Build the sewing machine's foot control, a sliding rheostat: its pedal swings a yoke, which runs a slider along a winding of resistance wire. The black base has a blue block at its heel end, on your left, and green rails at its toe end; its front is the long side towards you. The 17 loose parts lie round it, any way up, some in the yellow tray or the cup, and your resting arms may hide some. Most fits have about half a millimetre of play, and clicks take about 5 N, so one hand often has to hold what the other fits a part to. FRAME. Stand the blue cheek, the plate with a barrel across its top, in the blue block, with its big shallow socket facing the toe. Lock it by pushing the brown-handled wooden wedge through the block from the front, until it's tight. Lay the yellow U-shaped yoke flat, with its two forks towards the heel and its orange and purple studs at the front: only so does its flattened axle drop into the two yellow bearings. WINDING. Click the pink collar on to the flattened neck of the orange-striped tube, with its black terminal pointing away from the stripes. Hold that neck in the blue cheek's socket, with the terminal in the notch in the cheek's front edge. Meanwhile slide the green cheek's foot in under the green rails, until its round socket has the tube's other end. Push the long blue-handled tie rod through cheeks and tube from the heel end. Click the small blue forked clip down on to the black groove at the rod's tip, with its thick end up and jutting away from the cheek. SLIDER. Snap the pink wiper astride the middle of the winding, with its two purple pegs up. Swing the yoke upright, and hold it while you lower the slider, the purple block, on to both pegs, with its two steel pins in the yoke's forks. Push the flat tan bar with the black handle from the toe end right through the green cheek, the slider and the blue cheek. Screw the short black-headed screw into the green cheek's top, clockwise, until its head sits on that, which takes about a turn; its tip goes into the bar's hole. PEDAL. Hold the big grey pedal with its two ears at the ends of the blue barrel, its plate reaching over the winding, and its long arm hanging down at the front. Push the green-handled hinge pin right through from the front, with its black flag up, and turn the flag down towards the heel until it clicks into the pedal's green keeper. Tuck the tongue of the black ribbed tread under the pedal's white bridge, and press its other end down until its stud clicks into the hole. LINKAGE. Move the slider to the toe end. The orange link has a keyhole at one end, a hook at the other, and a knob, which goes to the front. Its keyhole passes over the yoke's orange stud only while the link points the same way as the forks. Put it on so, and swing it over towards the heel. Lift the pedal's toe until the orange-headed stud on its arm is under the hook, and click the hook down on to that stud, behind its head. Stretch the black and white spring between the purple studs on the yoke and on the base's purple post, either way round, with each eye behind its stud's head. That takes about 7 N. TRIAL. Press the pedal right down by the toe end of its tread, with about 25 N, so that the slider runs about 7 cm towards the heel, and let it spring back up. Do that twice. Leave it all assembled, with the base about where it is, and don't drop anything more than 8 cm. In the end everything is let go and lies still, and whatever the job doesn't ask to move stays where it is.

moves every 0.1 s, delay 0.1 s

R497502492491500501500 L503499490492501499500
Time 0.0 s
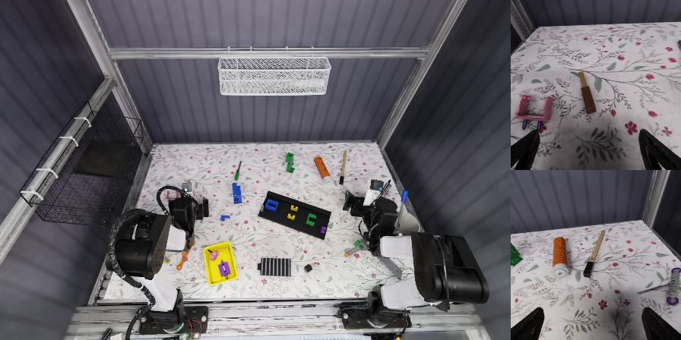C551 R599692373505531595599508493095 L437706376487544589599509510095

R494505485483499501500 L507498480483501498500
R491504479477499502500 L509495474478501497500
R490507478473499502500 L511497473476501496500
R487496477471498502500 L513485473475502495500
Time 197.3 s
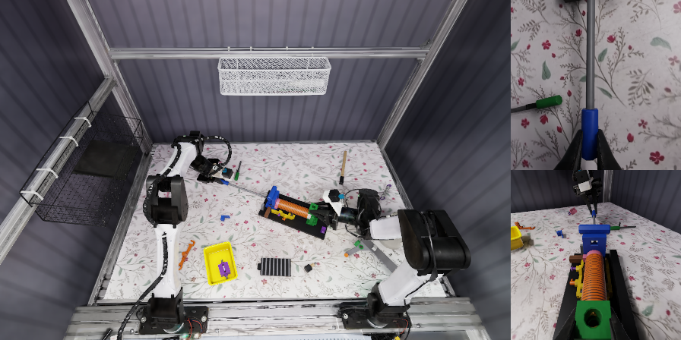C551 R552696359411526538540501592028 L468704394550586503462526411015

R497499500 L510508497498502496490
R497499500 L509510497498502496490
R497499500 L508509496498502496490
R497499500 L507507496498501496490
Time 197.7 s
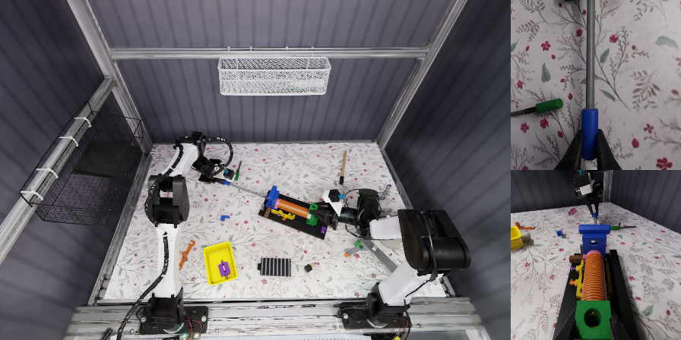C551 R552696359411526538540501592028 L469705395551586504461526412015

R497499500 L506504495497501496490
R497499500 L506503495497501496490
R497499500 L506502494497501496490
R497499500 L506501494497501496490
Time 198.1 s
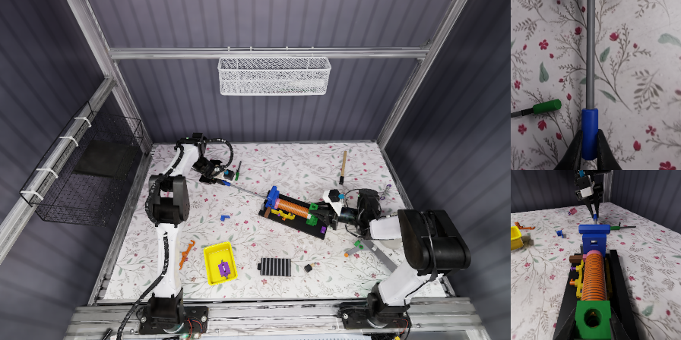C551 R552696359411526538540501592028 L469707395551586503461526412015

R497499500 L505500495498501496490
R497499500 L504501495498501497490
R497499500 L502501495
R497499500 L501501497
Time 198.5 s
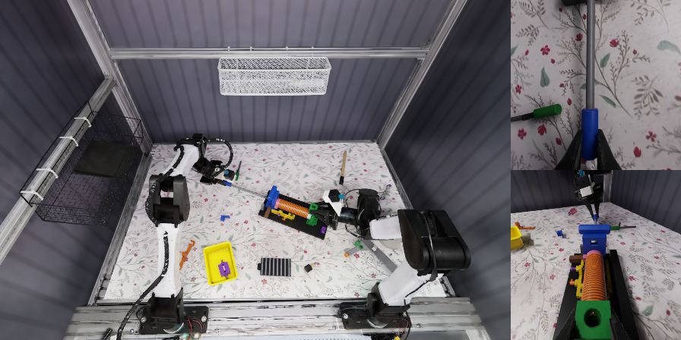C551 R552696359411526538540501592028 L470707395554584502462527411015

R497499500 L500501498
R497499500
R497499500
R497499500
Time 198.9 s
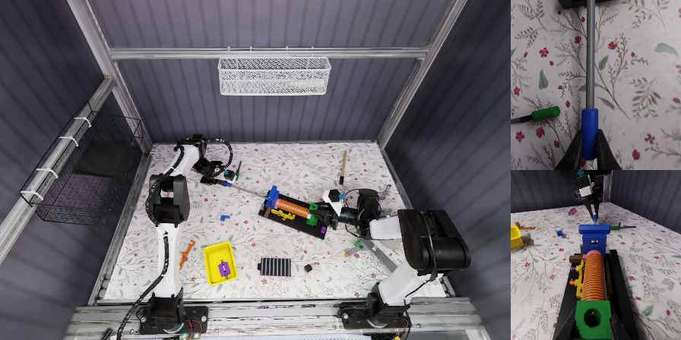C551 R552696359411526538540501592028 L471707394554584501462526411015

R497499500
R497499500
R497499500 L501500500
R497499500 L503499500500500501490
R497499500 L505499499
R497499500 L506499498
R497499500 L503499499
R497499500
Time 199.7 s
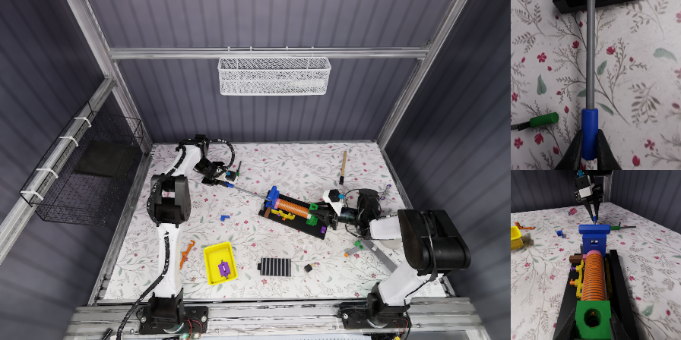C551 R552696359411526538540501592028 L473707393554584500460525412015

R497499500 L499496502
R497499500 L499496502
R497499500 L501496502
R497499500 L502496502
R498499500 L503495501
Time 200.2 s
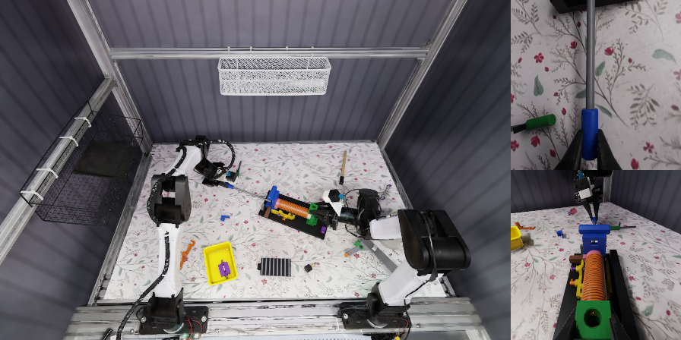C551 R552696359411526538540501592028 L473708393554584499461525411015

R497499500 L505494501
R497499500 L506494500
R498499500 L507492499
R498499500 L507491500503500501490
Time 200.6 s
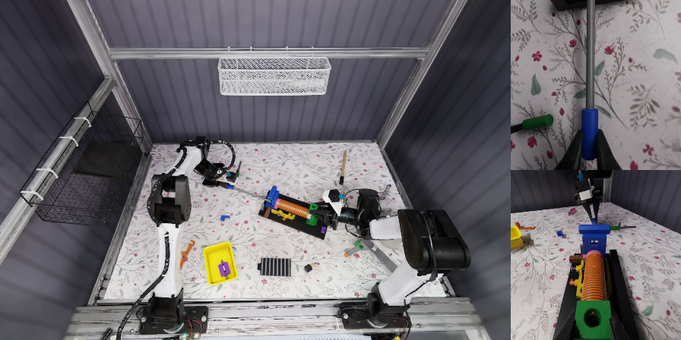C551 R552696359411526538540501592028 L473709392554584499462524411015

R497499500 L507489500503501501490
R497499500 L507487500504501501490
R498499500 L507486500504501501490
R498499500 L507486500504501501490
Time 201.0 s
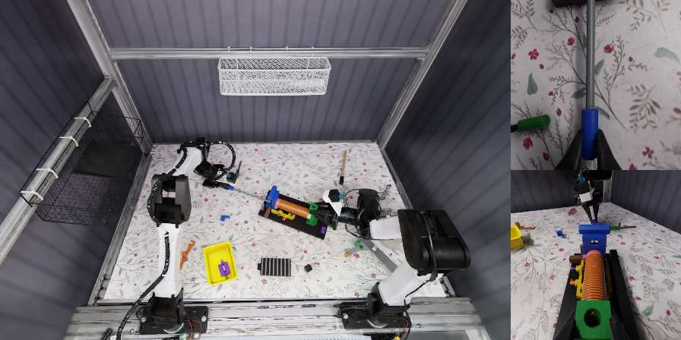C551 R552696359411526538540501592028 L472710392553584500462523410015

R497499500 L507487501503501500490
R497499500 L507491500
R498499500 L506494499
R498499500 L506495499
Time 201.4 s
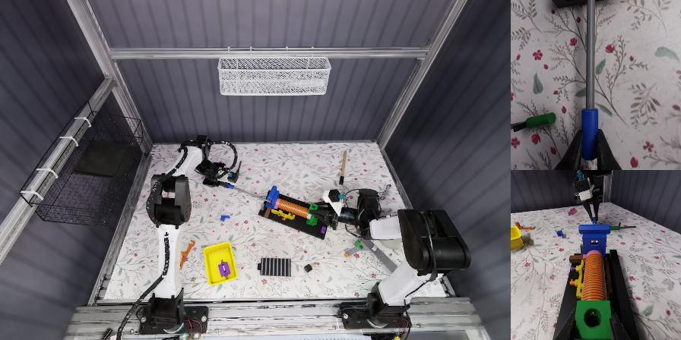C551 R552696359411526538540501592028 L473708393551586502461525411015

R498499500 L506495499
R497499500 L506495499
R497499500 L506496499
R498499500 L505495499
R498499500 L505496499
R498499500 L505496499
R497499500 L505496499
R497499500 L505496499
R498499500 L505496499
R498499500 L505496499
R498499500 L505497499
R497499500 L504497499
R497499500 L504497499
R498499500 L504497499
R498499500 L504497499
R498499500 L504498499
R497499500 L504497499
R498499500 L504498499
R498499500 L504498499
R498499500 L504498499
R498499500 L504498499
R498499500 L500502501
R498499500 L497506503
R498499500 L497506503
R497499500 L497506503
R498499500 L497506503
R498499500 L497504502
R498499500 L498503501
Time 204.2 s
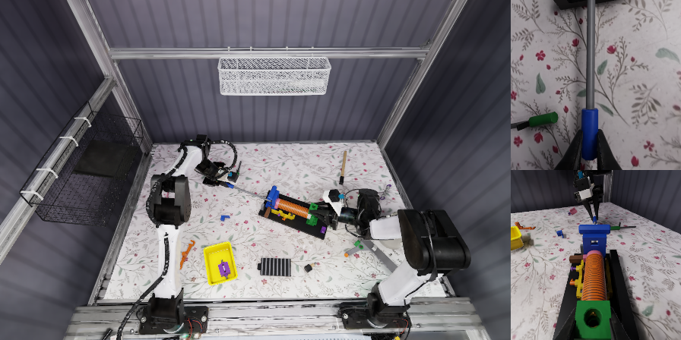C551 R552696359411526538540501592028 L473707393552586503461526412015

R498499500 L498503499
R498499500 L495504501
R497499500 L495502501
R498499500 L495500502
R498499500 L495500502
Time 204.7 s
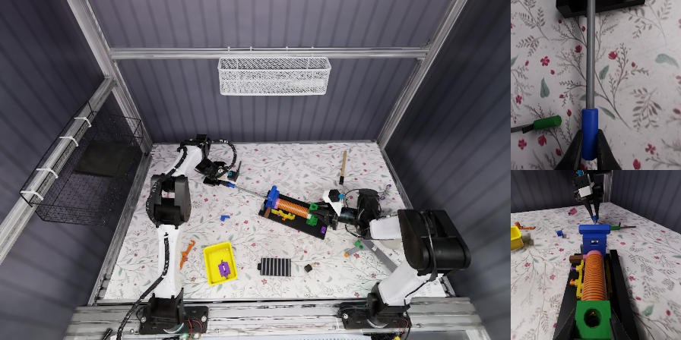C551 R552696359411526538540501592028 L474706393554584502461527412015

R497499500 L495502502
R498499500 L495505502
R498499500 L495506502
R498499500 L497506501
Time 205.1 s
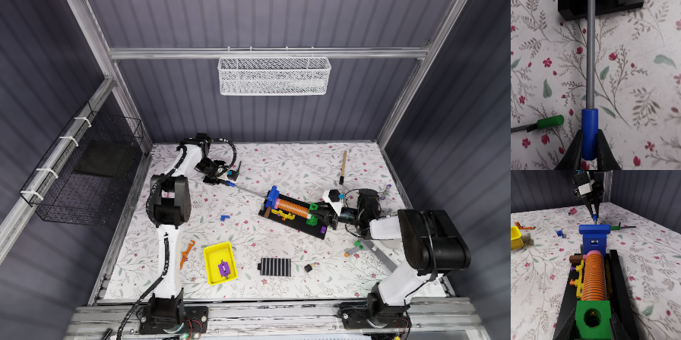C551 R552696359411526538540501592028 L474705393554584502460527412015

R498499500 L499506501
R498499500 L501506499
R498499500 L502506498
R498499500 L502506498
R498499500 L502506498
R498499500 L500506499
R498499500 L492506501
R498499500 L487506503500497502490
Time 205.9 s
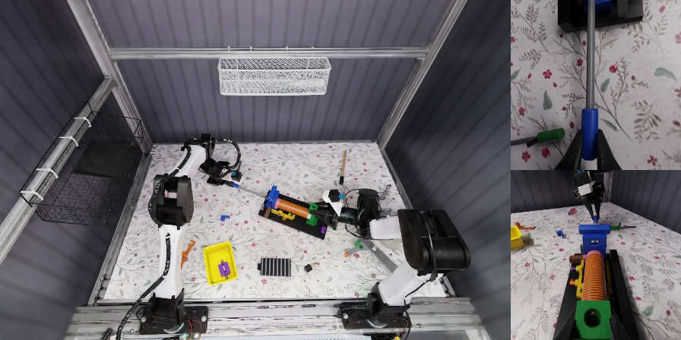C551 R552696359411526538540501592028 L478705392555584500459527413015

R498499500 L487506503500497502490
R498499500 L487505504500497502490
R498499500 L488504504501498503490
R498499500 L490503504501499503490
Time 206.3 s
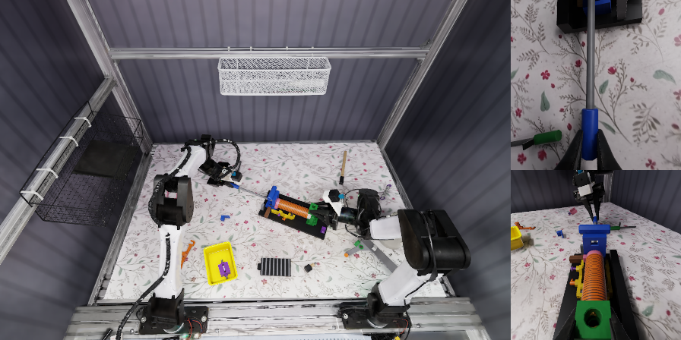C551 R552696359411526538540501592028 L478705391556583499460526412015

R498499500 L490503504501499503490
R498499500 L491503504502499503490
R498499500 L491503504502499503490
R498499500 L493503504502499503490
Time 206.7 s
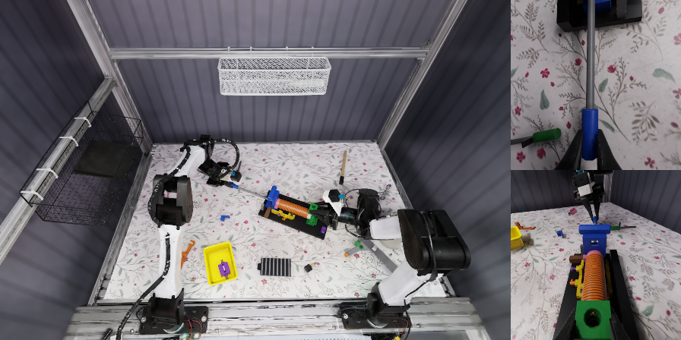C551 R552696359411526538540501592028 L477706391556583499461525411015

R498499500 L495502504502500503490
R498499500 L497502503502500503490
R498499500 L498502502502500503490
R498499500 L497502502501500503490
R498499500 L497502502501500503490
R498499500 L498501502501500503490
R498499500 L497502502501500503490
R498499500 L498501502501500503490
R498499500 L498501502501500503490
R498499500 L498501502501500503490
R498499500 L498501502501500503490
R498499500 L501501501
R498499500 L504501501501500501490
R498499500 L506501500
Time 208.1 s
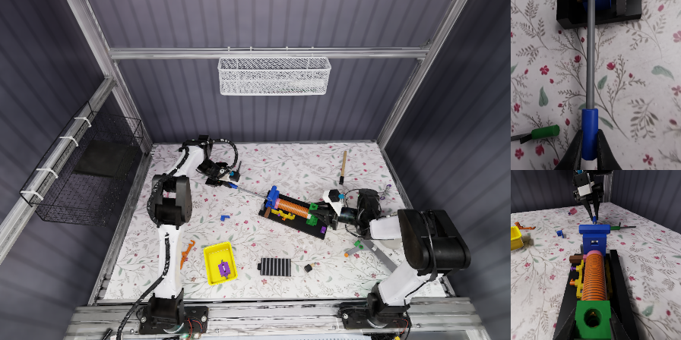C551 R552696359411526538540501592028 L477706391556583500462525411015

R498499500 L507502498
R498499500 L507503498
R498499500 L508506497499499499490
R498499500 L510507495
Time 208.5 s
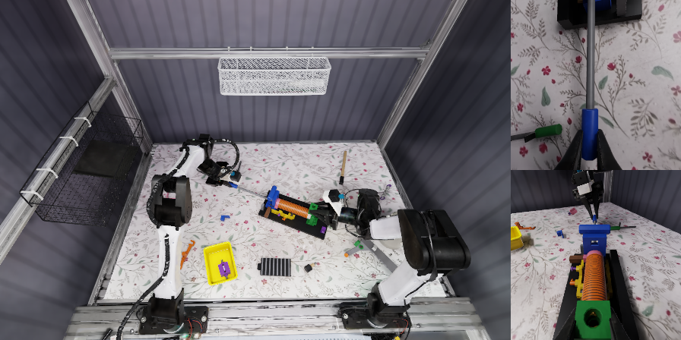C551 R552696359411526538540501592028 L477704391554584501461526412015

R498499500 L509508496498500498490
R498499500 L509507497
R498499500 L508507497
R498499500 L505507499
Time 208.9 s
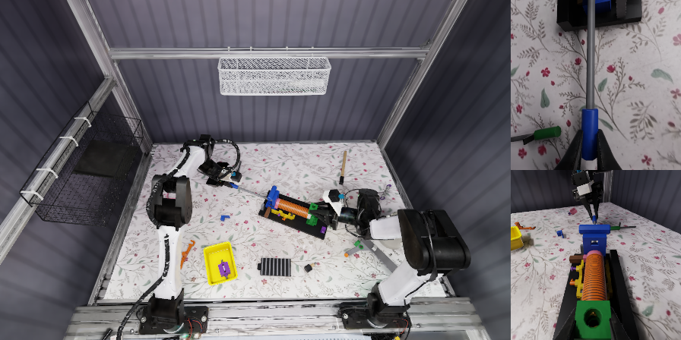C551 R552696359411526538540501592028 L478705390554584501461526411015

R498499500 L503507500499499499490
R498499500 L503507500
R498499500 L503507500
R498499500 L504507500
R498499500 L504507500
R498499500 L504507500
R498499500 L503507500
R498499500 L503507500
R498499500 L503506501
R498499500 L503504501
R498499500 L502503501
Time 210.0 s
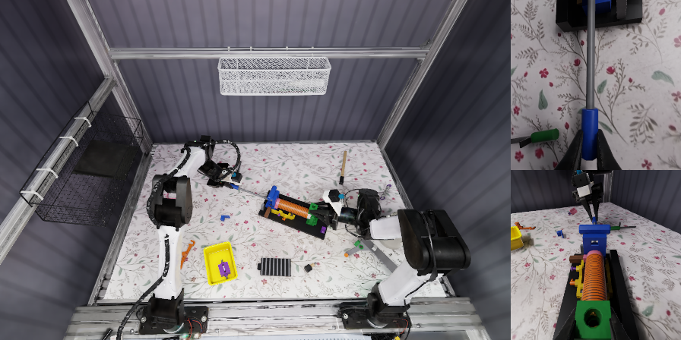C551 R552696359411526538540501592028 L478706390555584501462526411015

R498499500 L500503501
R498499500 L499502501
R498499500 L499502501
R498499500 L499502501
R498499500 L499502501
R498499500 L499502501
R498499500 L499502501
R498499500 L499502501
R498499500 L499502501
R498499500
R498499500
R498499500
R498499500 L508501498499500499508
R498499500 L516501495499501498500
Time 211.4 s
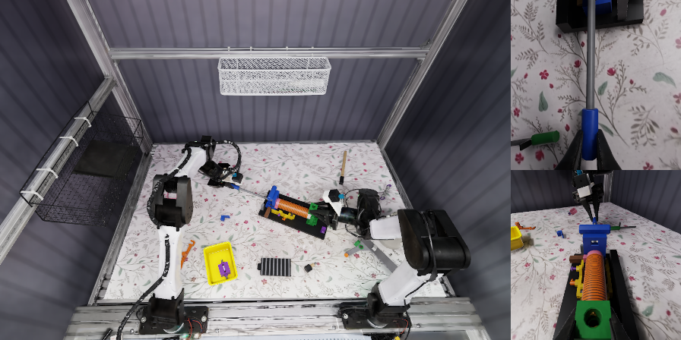C551 R552696359411526538540501592028 L479706390555583501462526411015

R498499500 L521500492498501497500
R498499500 L526498488497502496500
R498499500 L528495486498502496500
R498499500 L532493483498503495500
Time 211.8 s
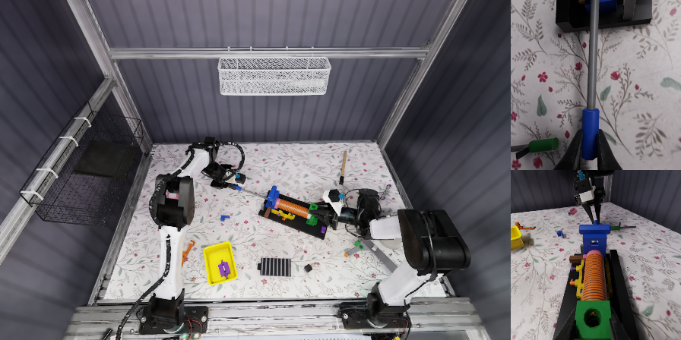C551 R552696359411526538540501592028 L481708391554584502463525410015

R498499500 L539491480498504495500
R498499500 L545490477497505494500
R498499500 L552490474497506493500
R498499500 L559489471497507491508
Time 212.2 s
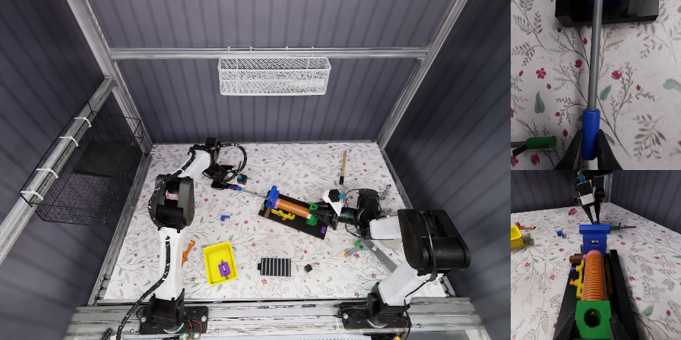C551 R552696359411525538540501592028 L481709390550586505466525409016

R498499500 L565489468496508489500
R498499500 L565489469495510487500
R498499500 L564488468494512485500
R498499500 L564488468494514484500
